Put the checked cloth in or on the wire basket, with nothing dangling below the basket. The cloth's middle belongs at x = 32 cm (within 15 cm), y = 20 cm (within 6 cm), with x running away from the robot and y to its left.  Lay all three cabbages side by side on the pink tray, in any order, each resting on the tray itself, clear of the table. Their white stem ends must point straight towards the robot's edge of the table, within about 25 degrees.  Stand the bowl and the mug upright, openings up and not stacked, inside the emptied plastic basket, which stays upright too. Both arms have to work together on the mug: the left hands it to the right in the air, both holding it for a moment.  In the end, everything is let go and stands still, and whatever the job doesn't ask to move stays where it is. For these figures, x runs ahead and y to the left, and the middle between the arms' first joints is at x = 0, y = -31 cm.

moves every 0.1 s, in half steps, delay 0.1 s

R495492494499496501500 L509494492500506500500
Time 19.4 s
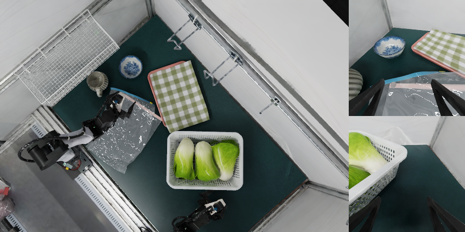C585 R548836184574546549556497417093 L432834302544545578586503449095

R490484490494492503500 L517488484499510501500
R479468481490484504500 L535480470498520504500
R471456475487476507500 L549470456501530507500
R461452476484470509500 L565464447501538510500
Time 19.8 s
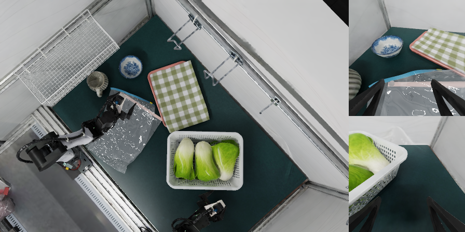C585 R547832182572548550559496419093 L434833300547546575584504446095

R450458481478466515500 L573466443502542514500
R441460501475460518494 L575476440501544518488
R433456514475458520494 L574484436499546520488
R446478512480468519500 L548492455499532517493
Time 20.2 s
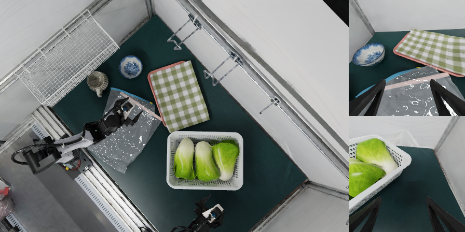C585 R542822180563553557570493429090 L445829291559549565571508430087

R441484522480468522500 L545496455500530514488
R432484536479466525500 L550498453500532514488
R439476541484468521500 L549494456501530513493
R440474551484468518500 L554496455501532513488
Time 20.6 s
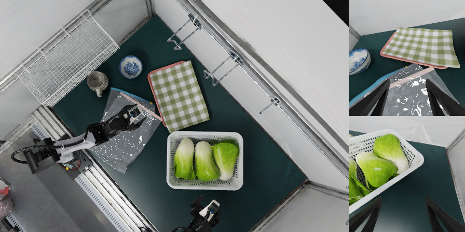C585 R534817183549563560580494440088 L453828284565553555558512420072

R439488555481468521500 L552504454500532514489
R439494555481470521500 L550508453500532514494
R442494560481472518500 L551508452500532514488
R440494562481472518500 L552508451500532514488
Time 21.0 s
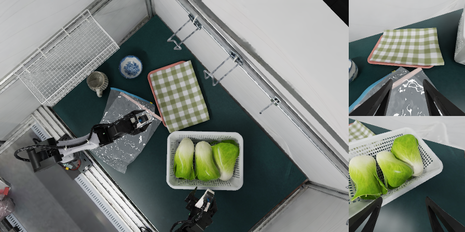C585 R527814193535571561588497453088 L460829278569557545545515412060

R441496566481472518500 L552508451500532514493
R443498565481472518500 L552510451501532513492
R441500566481472518500 L548512452501532513492
R440500567483472516500 L547514451501532513495
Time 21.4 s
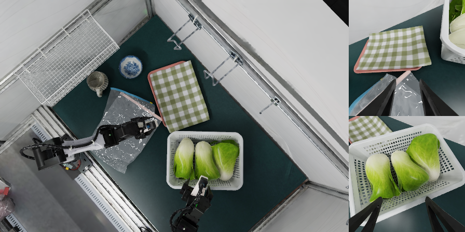C585 R519813204521579558594500466088 L468830271571561535531517406046

R453500544487480512500 L535508464500524508500
R458500534488482511500 L531506468500522508500
R462500530488484511500 L528506471501520507500
R463498540490482510500 L528506471501520507500
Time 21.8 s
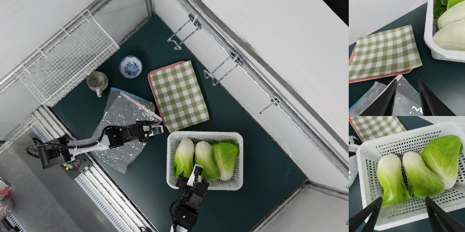C585 R513814212511584553597503475088 L473832266572564527520519404044

R463500537493482510500 L525506471500518506500
R465500527493484510500 L522504477500516506500
R473498518494488508500 L519500482498512504500
R475496518496488507500 L517500484500510503500
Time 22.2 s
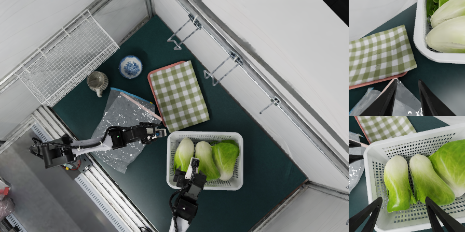C585 R510814218505586551598505481088 L476833263572566522513519403044

R477496516497490506500 L516500485500510503500
R475498518497490506500 L516502482500510503500
R475498518497490506500 L517502484500510503500
R477496519497490506500 L517500484500512503500
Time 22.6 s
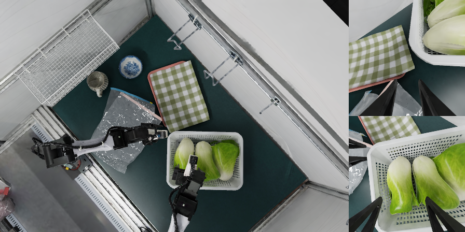C585 R508815220503587549598506483088 L477834262572567520510519402044

R481496515497490506500 L515500486500510503500
R484496509498492504500 L512498489499508501500
R486496505498492504500 L510498490499506501500
R486496502498494504500 L510498490
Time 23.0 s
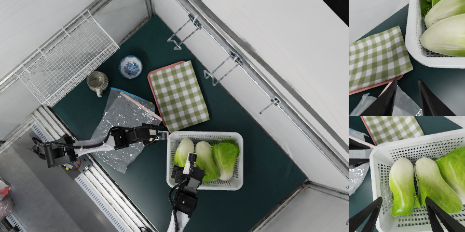C585 R507815222501587549599507485088 L478834261572567519507520402044

R486496505498494504500 L509498492
R486496505500494503500 L509498492
R489496505 L507500493
R493498501 L504500496
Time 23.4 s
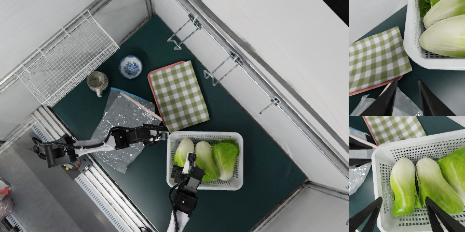C585 R506814222499588548599508487088 L479834261572567518506519402044

hold
hold
hold
hold
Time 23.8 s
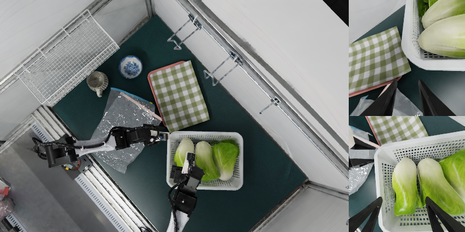C585 R505814222498588548599509488088 L480834260572568517505519402044

hold
L513508502
L525516504499502499500
L542530507
L552536509
L556534510
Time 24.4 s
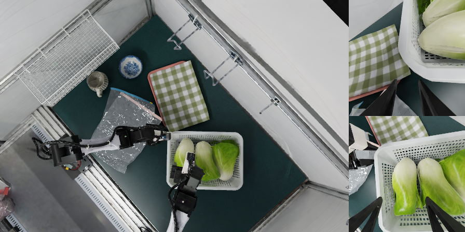C585 R505814222498588548599509488088 L483838261570569515504518402044

L555530512500500494500
L548522510499500493500
L542516510500500492500
L527506505502500493500
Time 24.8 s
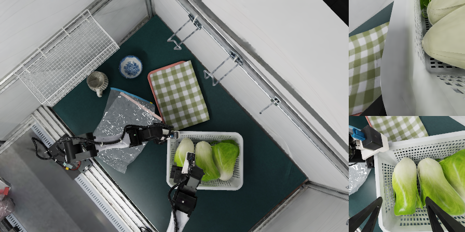C585 R505814222498588548599509488088 L491845262570570515503518402044

L515500505
L507500502
L504500502
L504500502500498497476
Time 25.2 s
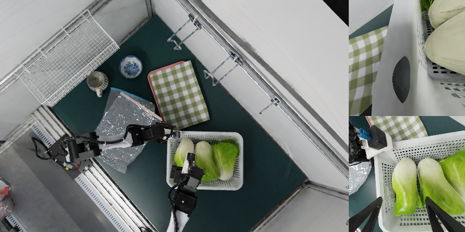C585 R505814222498588548599509488088 L493846263571568515503518402044

L504500502500498497476
L501502501499498499486
hold
hold
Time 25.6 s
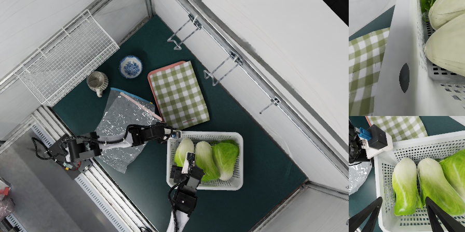C585 R505814222498588548599509488088 L494845263572568515503518402020

hold
R498516510497502500500 L500500500500500500480
R498530521496504501500 L500500500500500500480
R498554535494506500500 L497502500499500501485
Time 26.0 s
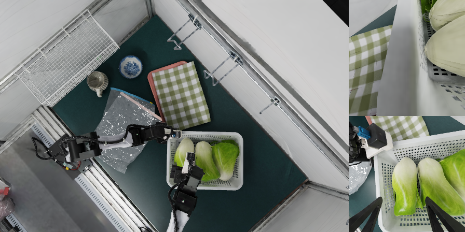C585 R505815222498588547599509488088 L494845263572567515504518402013

R497566547494508500500 L497502497499502501493
R500548538499508499500 L499502499499502501493
R503544538500508497500 L491484503497500497493
R507542540504506496500 L484464507496498496493
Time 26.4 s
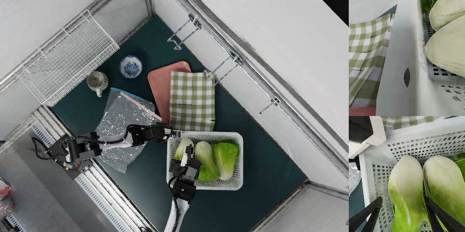C585 R504826227497590542599510487088 L494845263572567515504518402009

R507544540504506496500 L473438512492496491493
R505542534504504496500 L464412512490494487493
R505528526504504496500 L467408517491494484493
R502512517506504497500 L465404524492492483493
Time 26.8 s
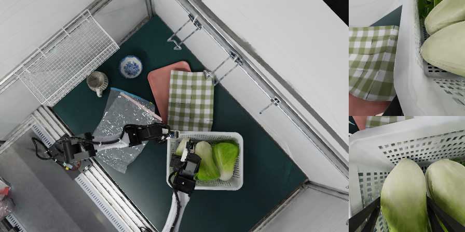C585 R504833232498590543599509486088 L491839262574566512503514401009

R501508510 L462408524491490484493
R500508503 L461418520490490487493
R499510499 L457416516490490487493
R497510497 L453418511490492487493
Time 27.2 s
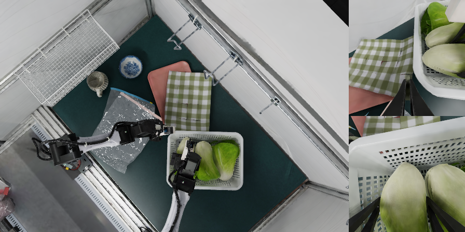C585 R505833234499589546599509486088 L488826265579559513508511401009

R497512497 L449418510490492487493
R499512496497502500460 L449412510493492484493
R497510494497502500460 L450410508496492484493
R499508496497500500460 L449410504496492484493
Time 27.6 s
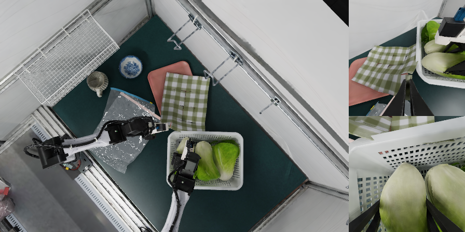C585 R505833234499589546598509485076 L483813266583554514512507401009

R499508496497500500460 L457432504498492489493
R499506496497500500460 L457432504498492489493
R499506496 L453430506498492489493
R499506496 L447420508498490486493
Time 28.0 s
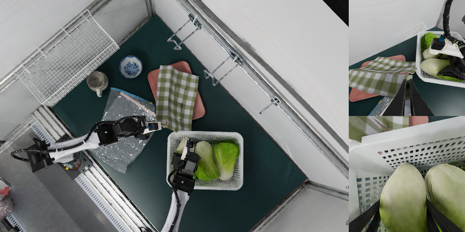C585 R505833234500589546598508485076 L478802267586548516515506401009

R499506496 L455426507499492484493
R499494496 L456422503501492483493
R499482496 L455422504499492484493
R499472496 L450414506499492484493
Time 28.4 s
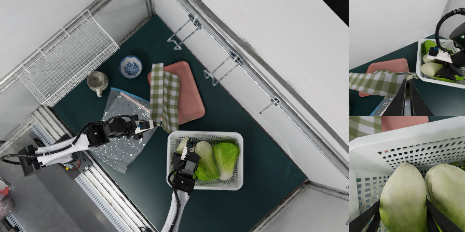C585 R505833234500589546598508484076 L472791267589542519519505402009

R499470496 L457422507500492486493
R499438496 L450394508502490479493
R500408497 L442368508504488475493
R500380500 L426344512507484469493
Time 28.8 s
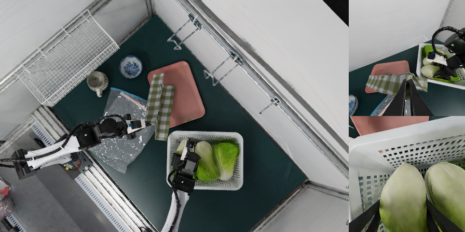C585 R504831233499590543598509484076 L467781268590538522522504403009

R501364501 L418330512508482465493
R496380493506498500490 L422354510508482471493
R491400484506498503490 L432384512505482476493
R487418477504496504490 L439406514505482482493
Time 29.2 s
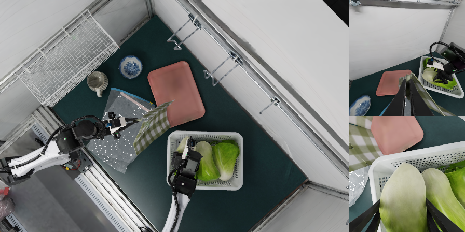C585 R505818234499590543598508484076 L456758269593521529529504404009

R488424481507496504490 L450434514503484486493
R478410477515492508490 L447426514505482485493
R467400468519488512490 L440416515506480480493
R456394456521484516490 L432400518509478478493
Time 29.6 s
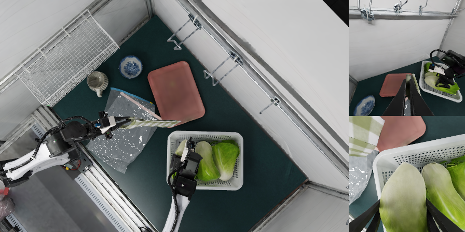C585 R503815231496592539598511485076 L451749269593516533533504406009

R462408459518486513490 L437410515509480478493
R455426452515484513490 L437410512511480479493
R448438445512482516490 L436412514511478479493
R441440435512480516490 L432406518511476479493
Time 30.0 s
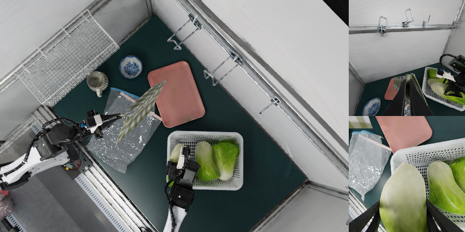C585 R497807225488590543598518490076 L445738271591507540540504408009

R452438449515482513490 L436418514509478480493
R449442449515482513490 L433416514511478479493
R444452446514480515490 L430418513512476478493
R435462437512478516490 L425410516513472476493
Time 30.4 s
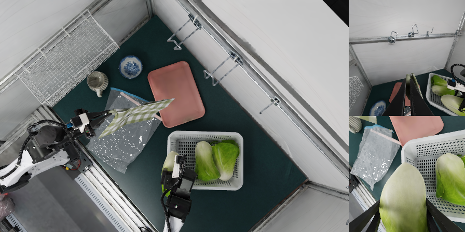C585 R490804217480588543597524496076 L438727273588498547547505412009

R444460449512480513490 L433420511511476479493
R441468451514480515490 L428414511512476478493
R441480451515478516490 L425414513513474476493
R435494443512476519490 L420410515513472476493
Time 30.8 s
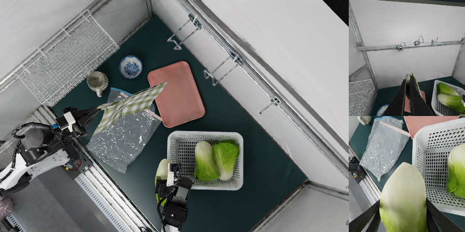C585 R483805207471587540595530502076 L431717275583489554555506417009

R446484460517480515490 L430422508512478478493
R449486472521478516490 L428420508513478476493
R448496474525478518490 L425422510513476476493
R444510467525474521490 L416414510515476475493
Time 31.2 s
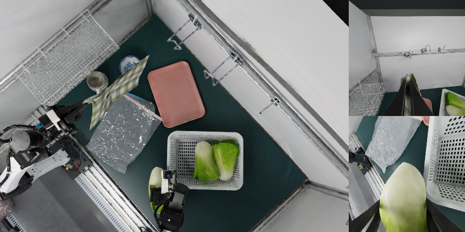C585 R476810199462585536592538508076 L423707278576480562564505423009

R454500477525478518490 L428420502515480478493
R457500486529478519490 L424424500516482476493
R458504490532476519490 L428432505516484479493
R455518482532474522490 L419432513516482479493
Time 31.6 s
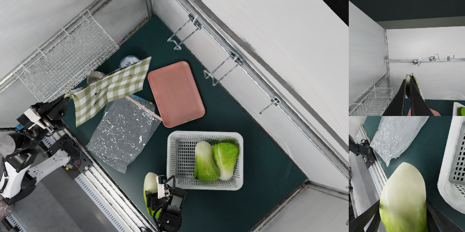C585 R470818192452581534588545516076 L412698281566470569573503432009

R466506490531478518490 L436438499516490482493
R476502501528482518490 L436444497516494482493
R481498509524486516490 L431450499516494485493
R483510508518488519490 L419452507516490485493
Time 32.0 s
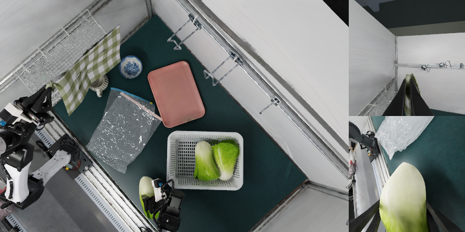C585 R465826188443576532582551525076 L400691286555462574580501441009

R486508505512490516490 L445458497516498488493
R490502507510494513490 L451470497514502489493
R494492511508496512490 L445478503514502492493
R495494513507498513490 L427488516513496493493
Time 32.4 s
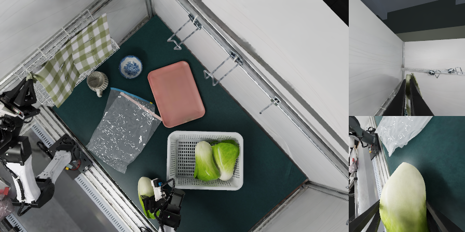C585 R463831187439574530579555527076 L389687290548456576584500446009

R495492510505498511490 L447490511510500493493
R495492510504498513490 L459494509509504495493
R497490508505498511490 L462492503510502496493
R497490508502498511490 L456492503510498496493
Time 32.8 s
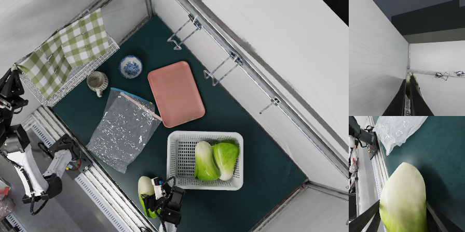C585 R463835187437573527578557525076 L378687297544453576586498449009

R498488510504498510490 L463492502510498496493
R497486508504498510490 L472492496509498497493
R495484510505498509490 L479494492509498497493
R498486510505498509490 L482496492506498497493
